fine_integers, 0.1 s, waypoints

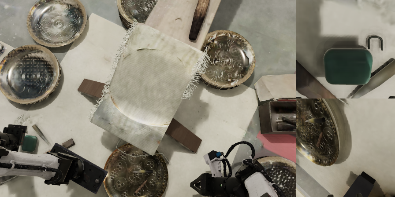R 141 -193 135, -34 51 -79, 17 -79 -59, 22. L -35 445 78, 0 0 -100, 93 37 0, 81. Camera 155 2 1039, 20 10 -98, 47 -88 0
14094,-19292,13460,-24950,-3567,3694,2176,-3472,44538,7756,-17567,-26010,63,8127

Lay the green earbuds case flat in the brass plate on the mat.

14042,-19277,13499,-24935,-3586,3717,2244,-3483,44985,7156,-17493,-25979,-38,8632
